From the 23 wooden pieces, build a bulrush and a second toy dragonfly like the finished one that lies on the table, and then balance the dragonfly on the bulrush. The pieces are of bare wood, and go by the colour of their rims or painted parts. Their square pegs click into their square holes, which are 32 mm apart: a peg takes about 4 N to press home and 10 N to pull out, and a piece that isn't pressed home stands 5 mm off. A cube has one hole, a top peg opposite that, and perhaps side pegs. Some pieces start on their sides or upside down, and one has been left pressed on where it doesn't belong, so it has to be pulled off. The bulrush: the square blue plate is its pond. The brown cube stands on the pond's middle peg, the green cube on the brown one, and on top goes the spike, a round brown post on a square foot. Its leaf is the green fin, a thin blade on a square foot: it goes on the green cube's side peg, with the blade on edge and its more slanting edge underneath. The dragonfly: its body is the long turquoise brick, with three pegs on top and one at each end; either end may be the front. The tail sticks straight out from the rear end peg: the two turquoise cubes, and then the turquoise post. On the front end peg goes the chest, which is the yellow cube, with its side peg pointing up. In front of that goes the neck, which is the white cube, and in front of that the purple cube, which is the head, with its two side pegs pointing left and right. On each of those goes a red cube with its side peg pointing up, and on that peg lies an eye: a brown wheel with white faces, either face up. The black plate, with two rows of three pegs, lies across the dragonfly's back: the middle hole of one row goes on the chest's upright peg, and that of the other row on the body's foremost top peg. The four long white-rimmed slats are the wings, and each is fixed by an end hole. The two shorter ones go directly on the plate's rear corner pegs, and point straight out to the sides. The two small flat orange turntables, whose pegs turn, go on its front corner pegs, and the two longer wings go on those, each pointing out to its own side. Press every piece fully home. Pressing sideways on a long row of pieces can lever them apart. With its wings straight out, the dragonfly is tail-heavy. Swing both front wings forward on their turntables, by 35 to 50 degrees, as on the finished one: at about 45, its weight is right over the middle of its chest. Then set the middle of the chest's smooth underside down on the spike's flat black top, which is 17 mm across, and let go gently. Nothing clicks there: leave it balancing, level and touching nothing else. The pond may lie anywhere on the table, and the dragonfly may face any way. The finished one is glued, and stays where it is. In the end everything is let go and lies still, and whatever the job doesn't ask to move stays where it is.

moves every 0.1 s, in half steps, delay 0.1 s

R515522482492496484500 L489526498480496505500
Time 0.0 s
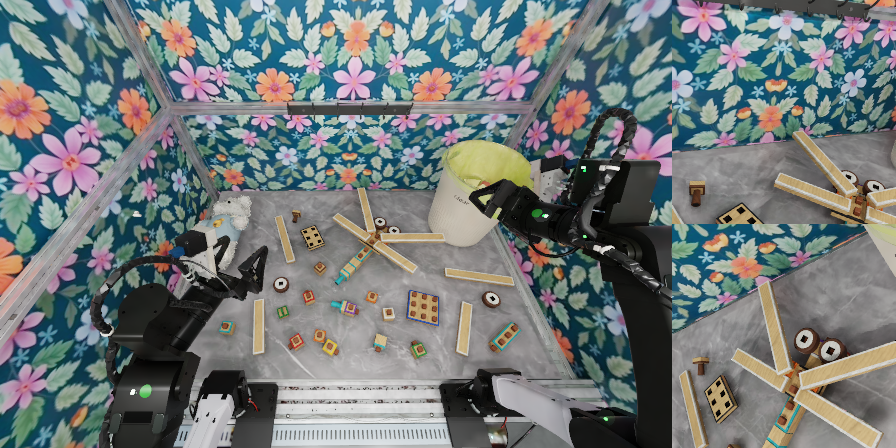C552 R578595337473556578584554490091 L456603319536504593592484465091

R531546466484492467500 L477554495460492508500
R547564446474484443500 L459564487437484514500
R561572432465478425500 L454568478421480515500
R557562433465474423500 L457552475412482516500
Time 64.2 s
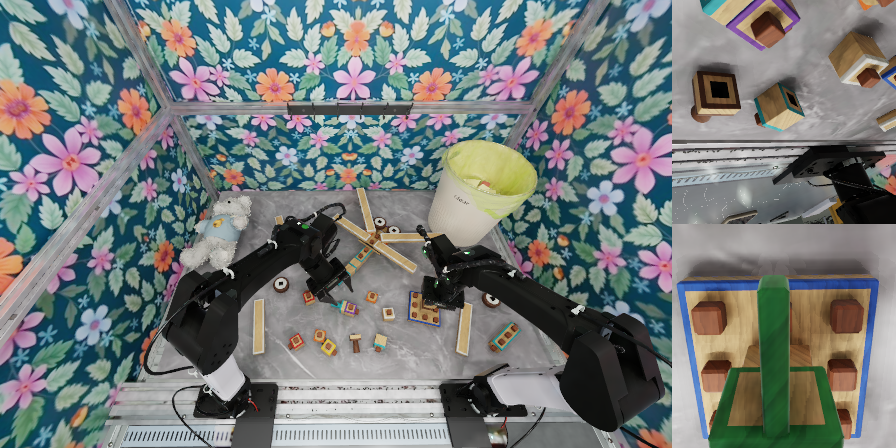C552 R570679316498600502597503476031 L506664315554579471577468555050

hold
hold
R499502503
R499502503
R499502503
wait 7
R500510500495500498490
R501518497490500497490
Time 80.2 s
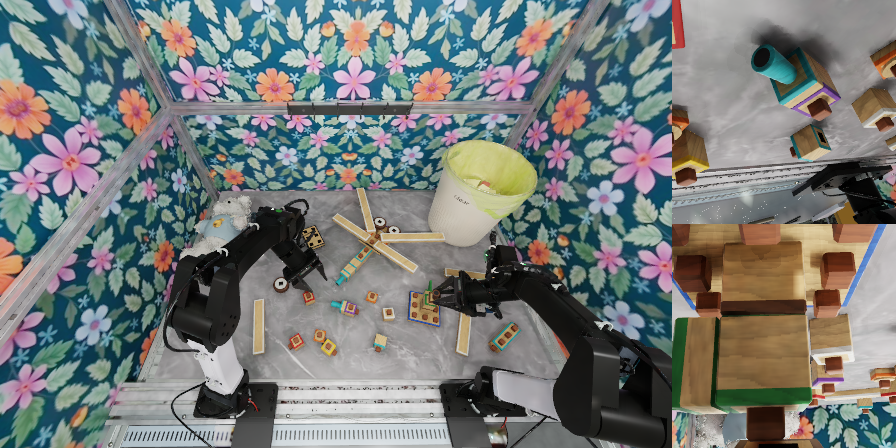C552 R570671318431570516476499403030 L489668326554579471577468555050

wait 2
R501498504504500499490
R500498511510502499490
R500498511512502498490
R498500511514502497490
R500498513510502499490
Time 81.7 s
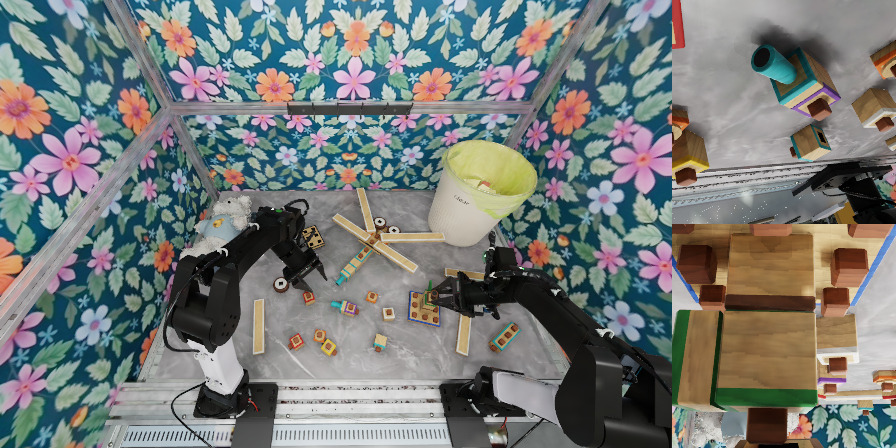C552 R568671318430569519477503403030 L489668326554579471577468555050

R504498505
R503500503
hold
hold
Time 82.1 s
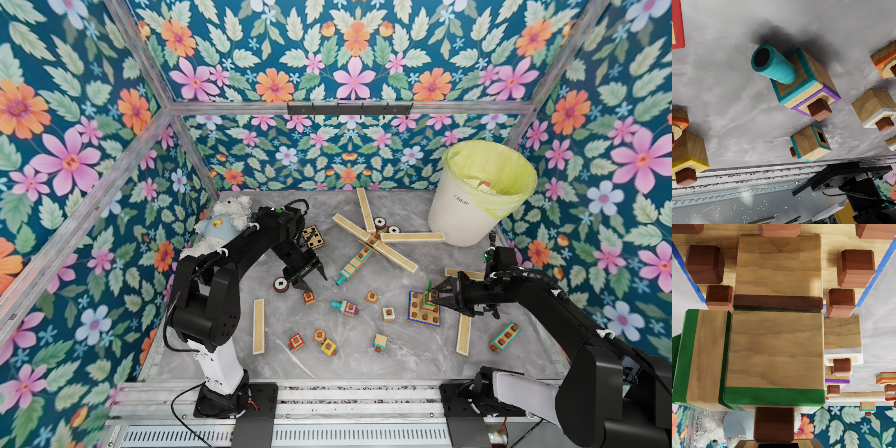C552 R569671319431570520476505403030 L489668326554579471577468555050

hold
R503500503501502502490
R506502504
R506502504
R506502504
R505502502
R503504501
R503504501
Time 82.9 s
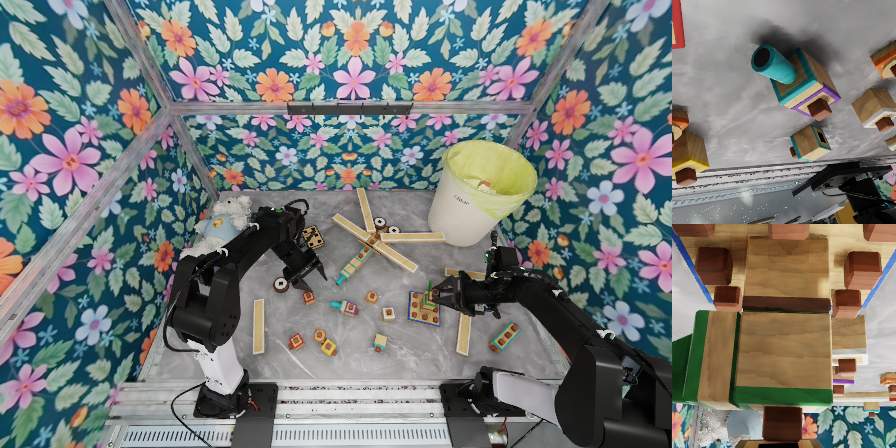C552 R569671319431569521475505403030 L489668326554579471577468555050

hold
hold
hold
hold
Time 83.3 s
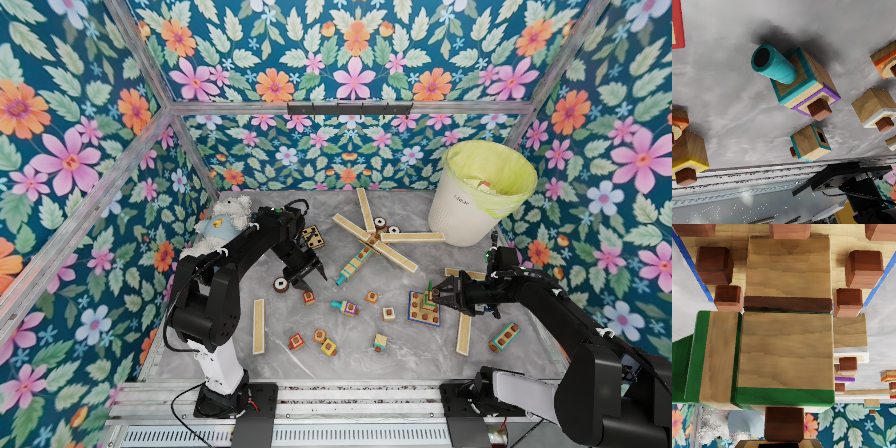C552 R569671320430568521475505403030 L489668326554579471577468555050

hold
hold
hold
hold
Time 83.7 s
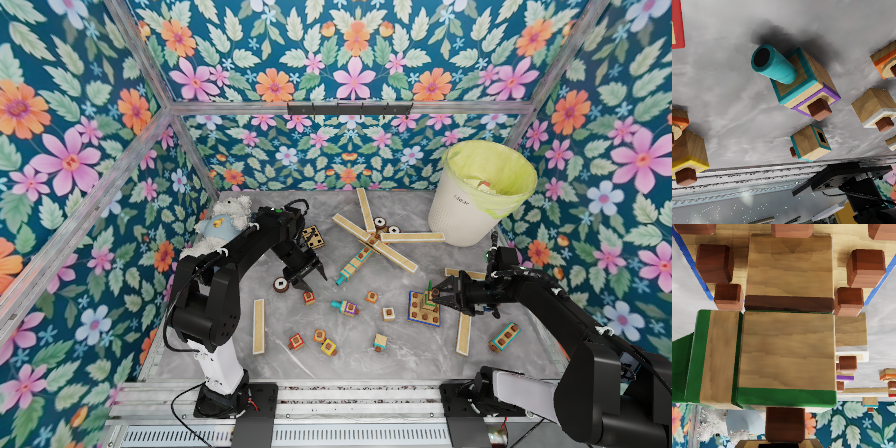C552 R569671320430568521476505403030 L489668326554579471577468555050

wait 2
R501512497493502498490
R503520497489502500490
R503524497487502498490
R504526494486502496490
R508526493489502493490
R509526490490502491490
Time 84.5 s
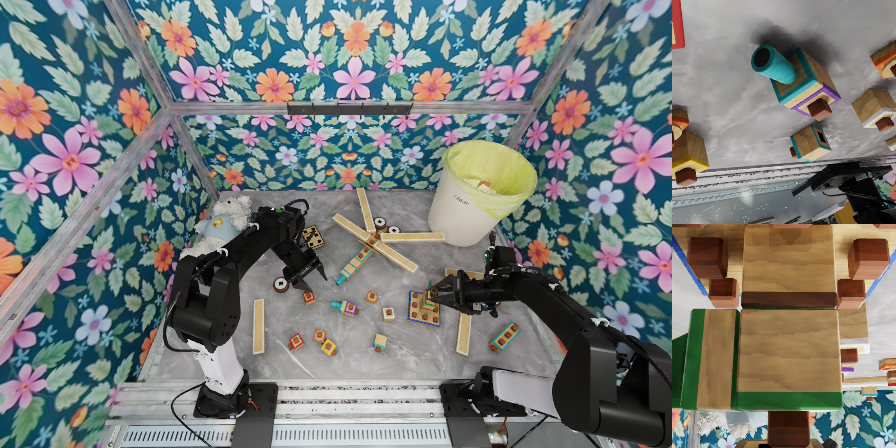C552 R568671320427565519476502403030 L489668326554579471577468555050

R509524490490502491490
R509524490490502491490
R509526490490502491490
R509524490490502491490
R509524490490502491490
R511524490490502489490
R511524490490502489490
R511524490492502488490
R512524492492502488490
R512524492492502488490
R510524492492502488490
R511504494500502487490
R511484494506502487490
R511484496506504487490
R510488499507502489490
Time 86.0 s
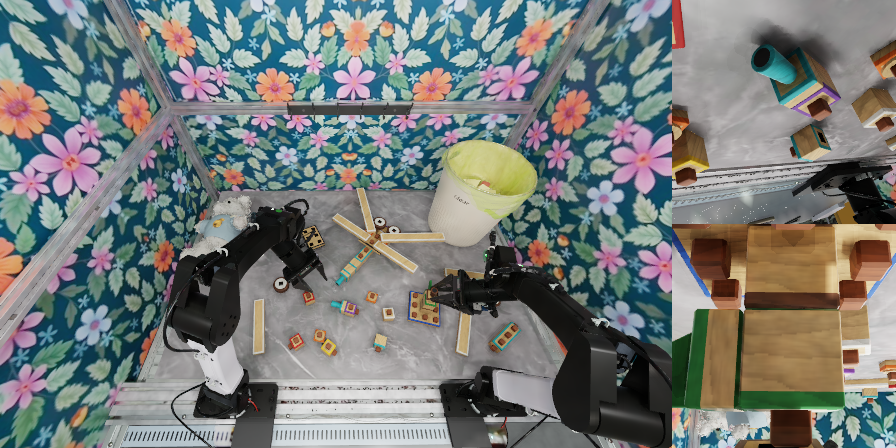C552 R569671320428567520476503403030 L489668326554579471577468555050

R501494497
R499500496500502500490
hold
R498500494
R498500494
R498500494
R498500494
R498500494
R498500494
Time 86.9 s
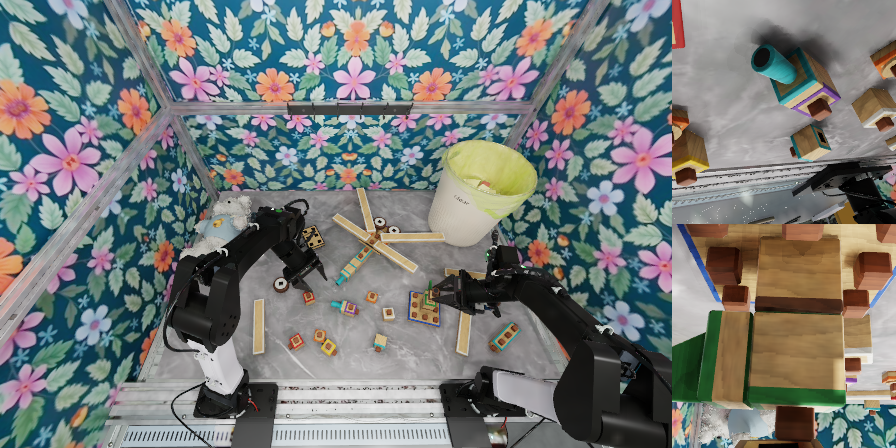C552 R570671320431569521476506403030 L489668326554579471577468555050

R498502494
R499500496
hold
hold
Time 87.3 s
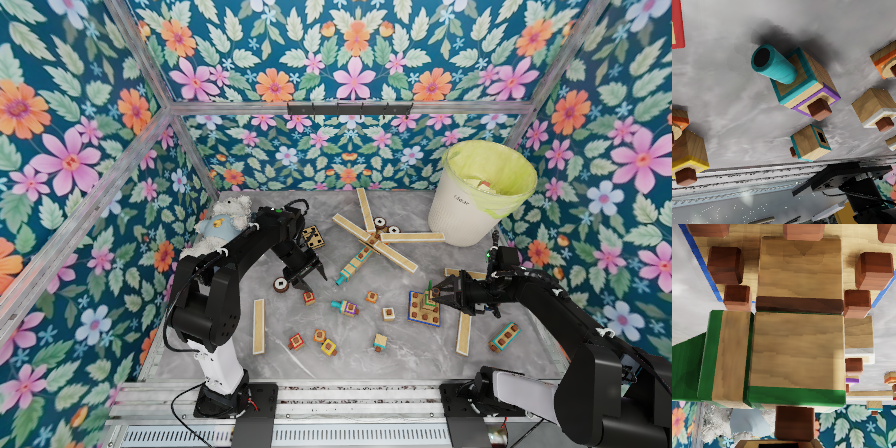C552 R570671320431569523475506403030 L489668326554579471577468555050

hold
R500502494
R499504492500498500490
R499504492
R498504494
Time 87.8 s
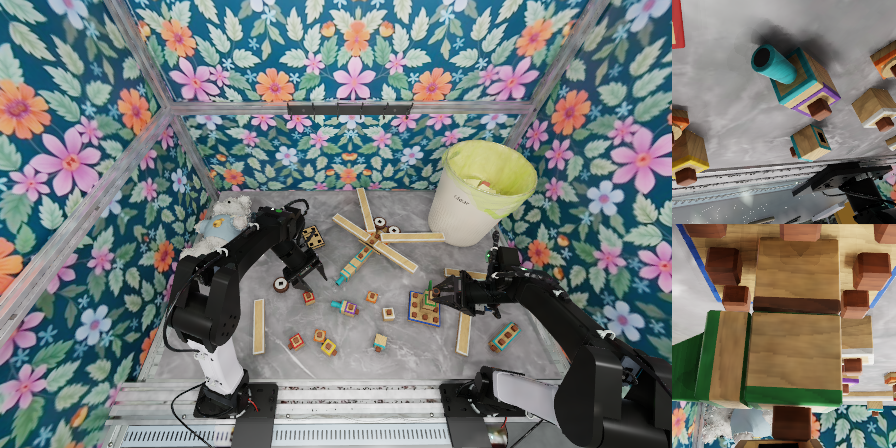C552 R570671320431569523475507404030 L489668326554579471577468555050

R498504494
R498504494
R498504494
R498504494
R499504496
R499504496
R501504496
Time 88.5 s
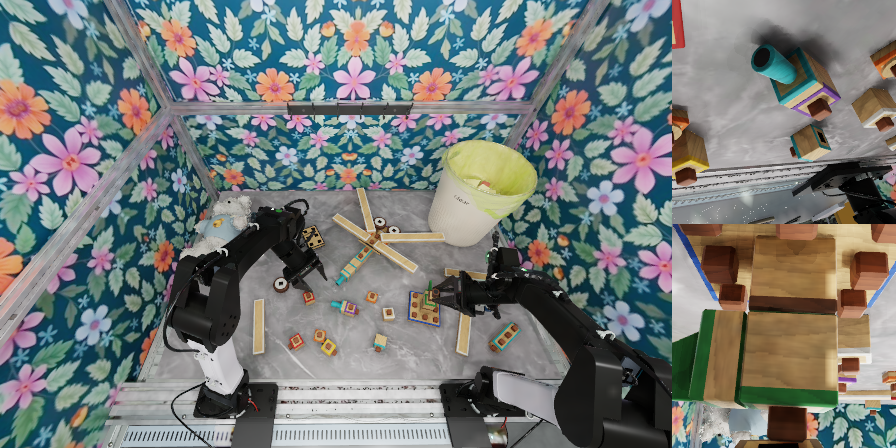C552 R570671320430568523475507403030 L489668326554579471577468555050

R501504497
R501504497
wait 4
R502504499
hold
R501512497494500500490
R503522497488500502490
R502524495485500501490
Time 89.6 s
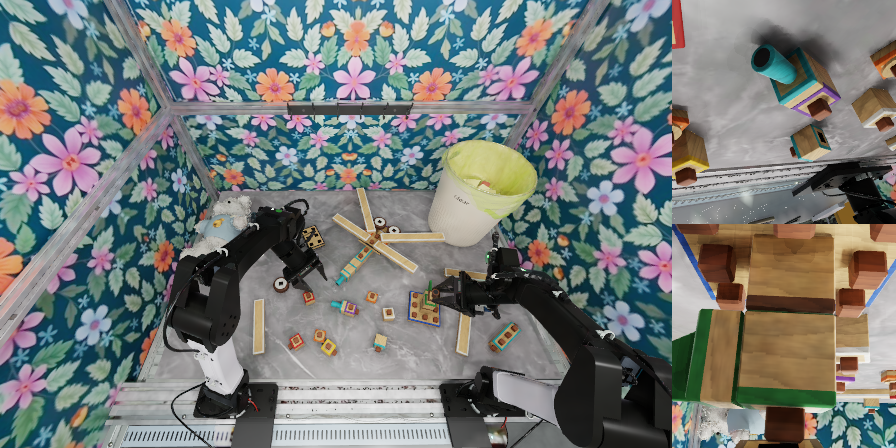C552 R569671319430567522476506403030 L489668326554579471577468555050

R505524496487500498490
R504516499492500496490
R506516500494502494490
R506514500494502494490
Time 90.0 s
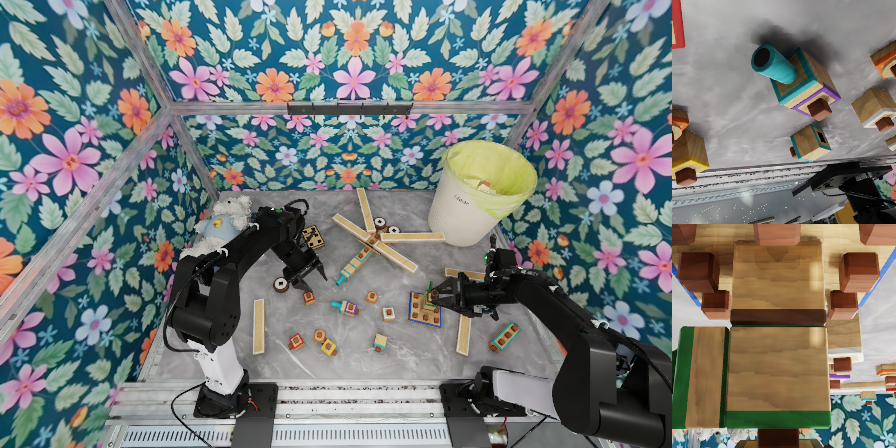C552 R569673319428566519475501403030 L489668326554579471577468555050

R506514500494502494490
R506516500494502494490
R506516500494502494490
R506516500494502494490
R506516500494500494490
R506516500495500493490
R506516500494502494490
R506514500495502493490
R506516500494502494490
R506516500494502494490
R507494502502500493490
R507474502509500490490
R508476504509502490490
R506478506510502492490
R501484510508500497490
R498490511507500502490
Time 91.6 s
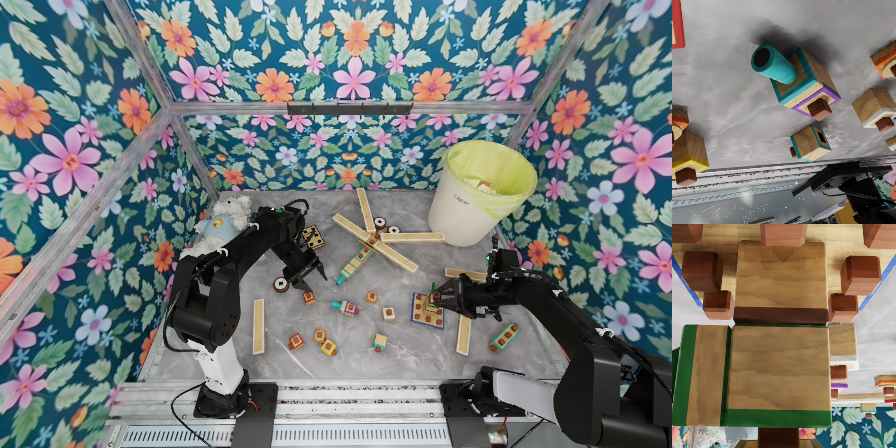C552 R570672318431570520475503403030 L489668326554579471577468555050

R498490511507500502490
R498490511507500502490
R498490511507500502490
R498490511507500502490
R498490511507500502490
R498490511507500502490
R498490511507500502490
R498490511507500502490
R498490511507500502490
R497490510507500502490
R497490510
R496490508
R496490508
R496490508
R498492507
R498494507
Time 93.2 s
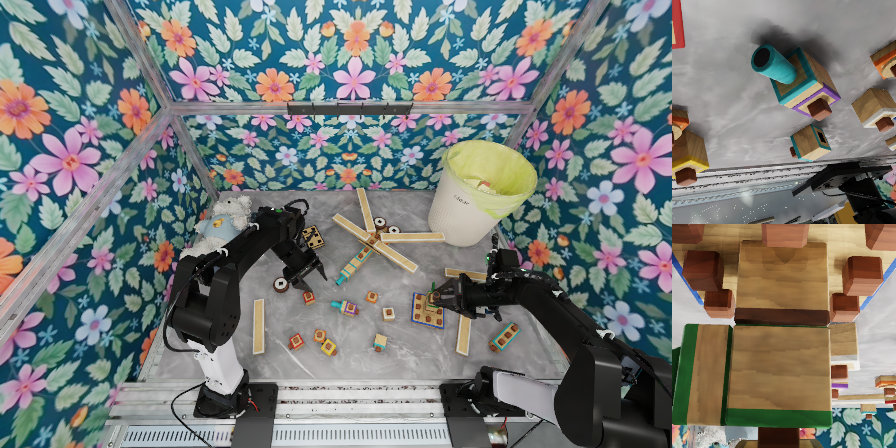C552 R570672318431570520475504403030 L489668326554579471577468555050

R500494506
R500494506
R499494504
R499496503
R499496503
R499496503
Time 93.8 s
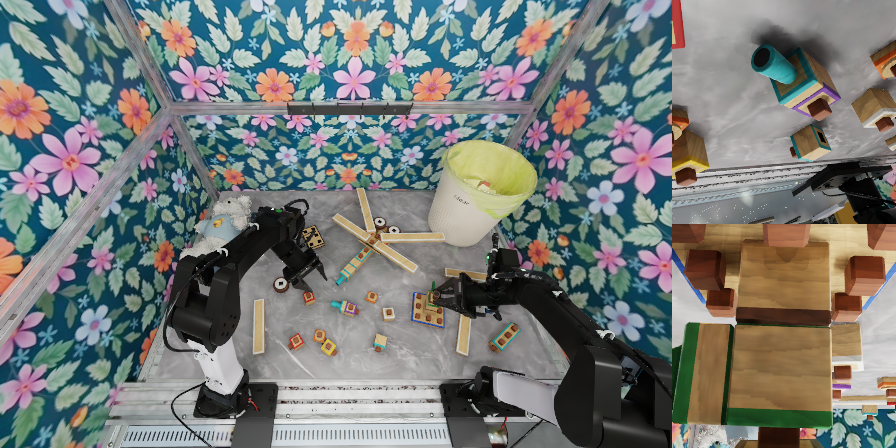C552 R570672319432570521475505403030 L489668326554579471577468555050

R498496501
R498496501
R498496501
R498496501
R498496501
R498496501
R498496501
R500492500
R501486502
R504490501499502496490
R508496499498504494490
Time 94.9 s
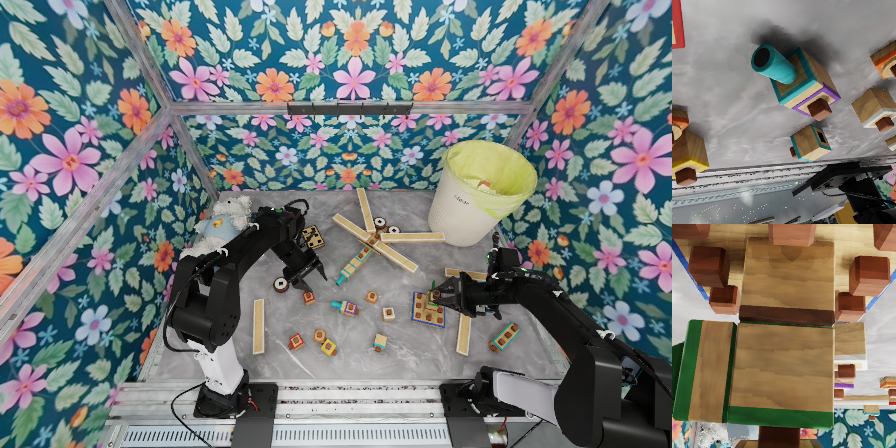C552 R570671319432570522475507403030 L489668326554579471577468555050

R509502495498504494490
R508506493496502495490
R506508492494502496490
R503508490494500496490
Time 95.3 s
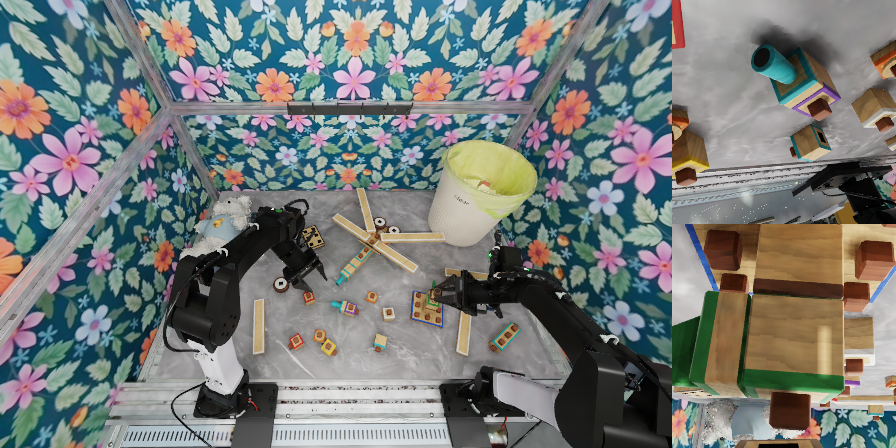C552 R571670320433570524475508404030 L489668326554579471577468555050

R503508490494502496490
R505508490495502498490
R504506492
R502506493
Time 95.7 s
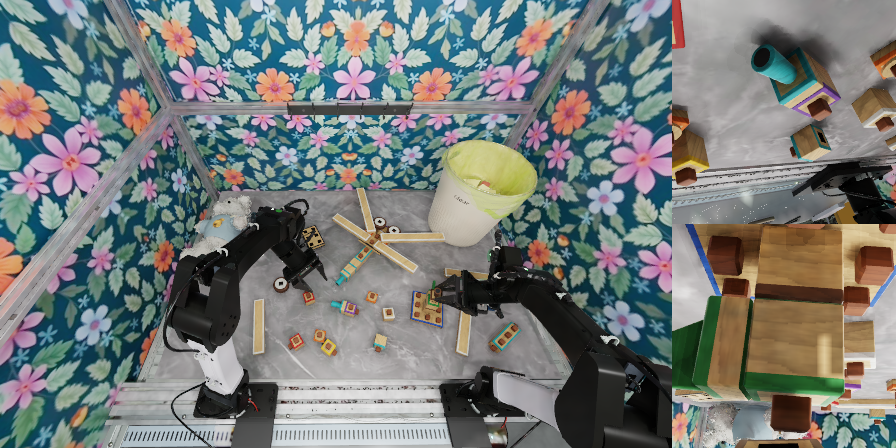C552 R571670320433571524474509404030 L489668326554579471577468555050

R500506494
R500506494
R501504496
R499504496
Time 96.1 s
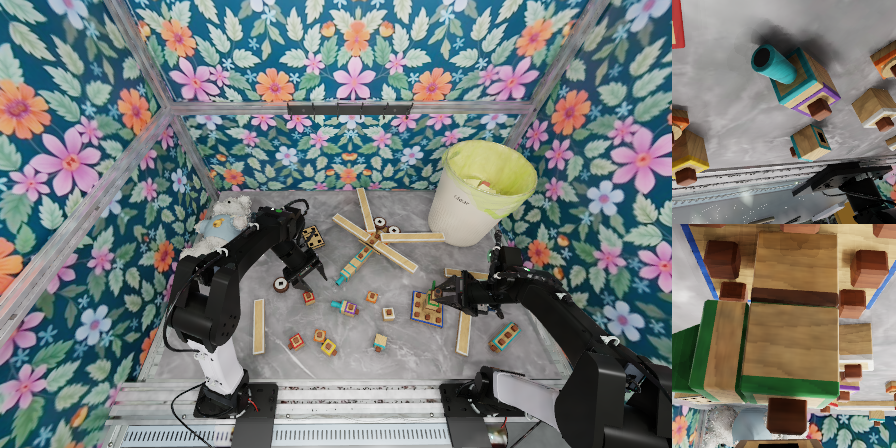C552 R571671320434571524474508404030 L489668326554579471577468555050

R499504496
R499504496
hold
hold
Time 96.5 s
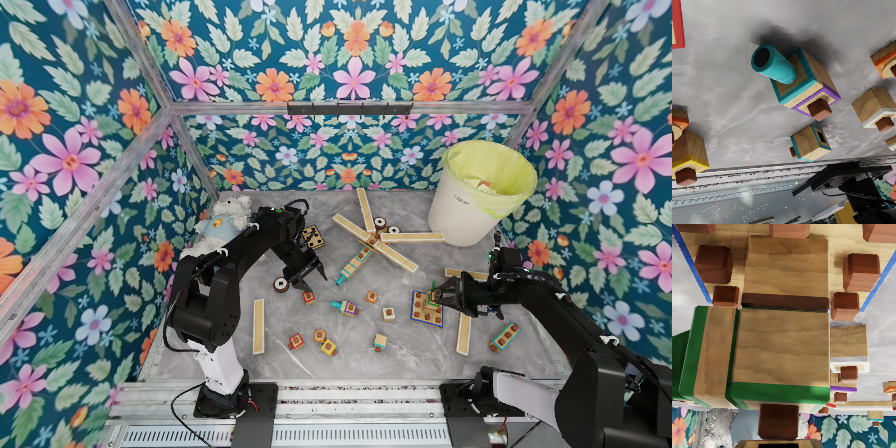C552 R571671319434571523474507404030 L489668326554579471577468555050

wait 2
R503502503501500502490
R507504502499500504490
R505504502
R503504501
R500506500
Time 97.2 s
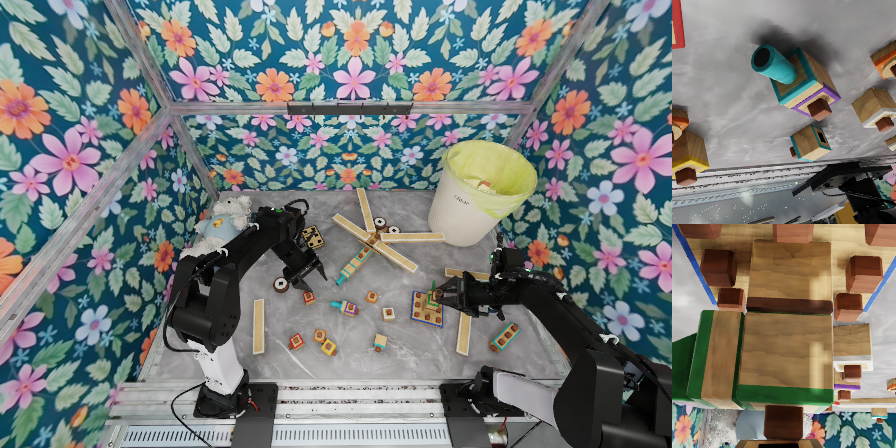C552 R572671319433570524473507404030 L489668326554579471577468555050

R500506500
R500504500
R500504500
R502504499
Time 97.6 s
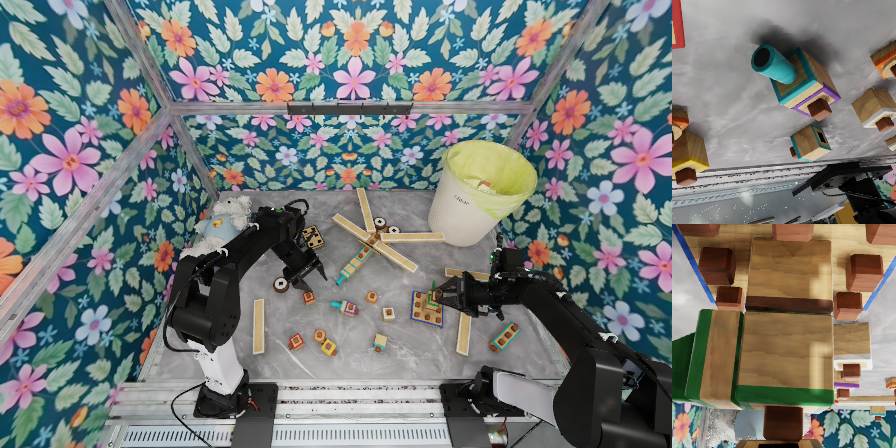C552 R572671319432570524473507404030 L489668326554579471577468555050

R502504499
R504504499
R504504499
R502504499
